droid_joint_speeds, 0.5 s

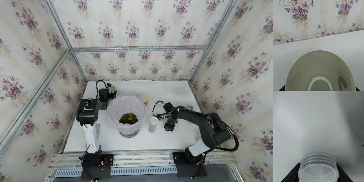R joints 21 92 46 -45 -1 -39, 223 -213 14, 1 1 -100, 87 -49 0, 57. L joints 0 121 60 40 12 6, 550 261 78, 91 -22 -35, -24 -97 -1, 63. Camera -127 53 878, 64 -2 -77, -2 -100 0

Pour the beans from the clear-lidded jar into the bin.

[0.00, 0.00, 0.00, 0.00, 0.00, 0.00, 0.12, 0.00, 0.00, 0.00, 0.00, 0.01, -0.01, 0.00]
